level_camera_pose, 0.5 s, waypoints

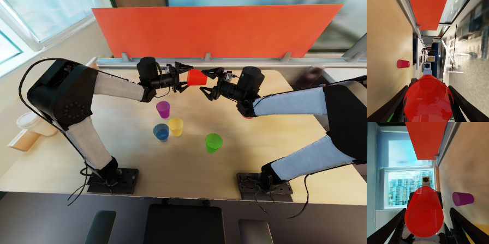R 81 326 454, -81 3 58, 1 100 -4, 82. L 25 321 483, 95 2 30, 1 -100 2, 74. Camera 567, -2 82 58, 100 2 0
R520582364419503558501600496082 L506580371595502530501400502074

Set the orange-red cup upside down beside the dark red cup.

R520580365420502560501600499064 L506581371595502530501400503069
